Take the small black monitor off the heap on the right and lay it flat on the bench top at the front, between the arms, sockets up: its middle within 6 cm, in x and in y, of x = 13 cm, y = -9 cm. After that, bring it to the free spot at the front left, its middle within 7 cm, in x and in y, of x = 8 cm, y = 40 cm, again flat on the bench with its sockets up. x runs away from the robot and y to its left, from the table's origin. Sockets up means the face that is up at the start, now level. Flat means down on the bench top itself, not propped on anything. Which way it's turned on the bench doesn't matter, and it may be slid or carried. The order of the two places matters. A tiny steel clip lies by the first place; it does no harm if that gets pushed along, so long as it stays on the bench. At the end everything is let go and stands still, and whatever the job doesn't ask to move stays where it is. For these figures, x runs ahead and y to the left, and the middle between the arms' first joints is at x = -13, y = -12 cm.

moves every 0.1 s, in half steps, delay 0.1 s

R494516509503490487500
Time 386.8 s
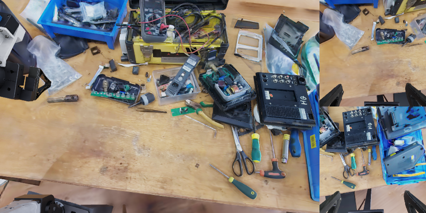C564 R604606273513587547597500474093 L429606315509588547598501479093

R488530521507482474500
R485540528513474463492
R489528535521470455492
R499522541526470449491
R504520546528470449495
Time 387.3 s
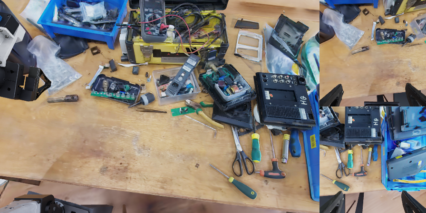C564 R599618275518584550598485490084 L429606315509588547598501479093

R505520550526470449493
R506520550528470449500
R505518550528470449494
R504518548530470449500
R505514550530468449493
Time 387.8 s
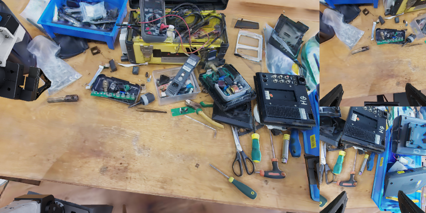C564 R597631280527574561591460508074 L429606315509588547598501479093

R505512550530468449495
R505508550532468448493
R501506551532466448500
R501504551532466448494
R499500553534466448500
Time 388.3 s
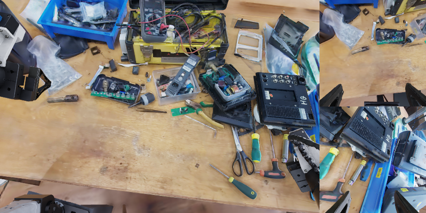C564 R597644285531561573574436522063 L429606315509588547598501479093

R499496553534466450495
R497496554532464450500
R497494552532462450500
R497490552534462450500
R497486552534462450500
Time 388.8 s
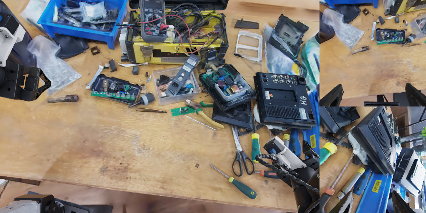C564 R597655290529548583548418531059 L429606315509588547598501479093

R497478552537462451500
R495460544535470462500
R496452540535472464500
R493450536534472466500
R496468531528474469500
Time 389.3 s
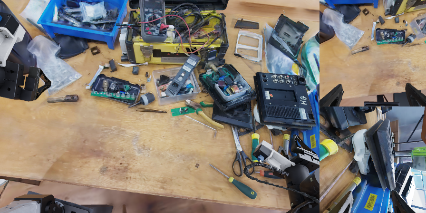C564 R598658297522534591524407529059 L429606315509588547598501479093

R494474522523480475500
R492468520524480477500
R492466520524480477500
R496474521519480475500
R496480519517482476500
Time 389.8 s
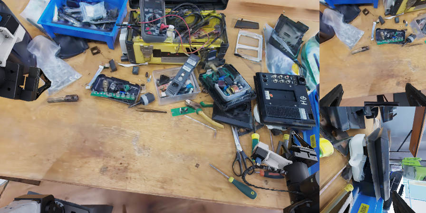C564 R597660300516527595510404526059 L429606315509588547598501479093

R495476517518484480500
R495470515517488484500
R497466513516492490500
R498466511515494493500
R500472508511496496500
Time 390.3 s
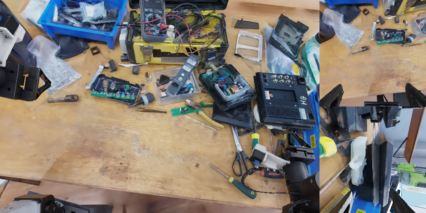C564 R597660301512522597502403522059 L429606315509588547598501479093

R500478508509496496500
R502480508509498496500
R502480508509498496500
R502480508508498498500
R501482506508498498500
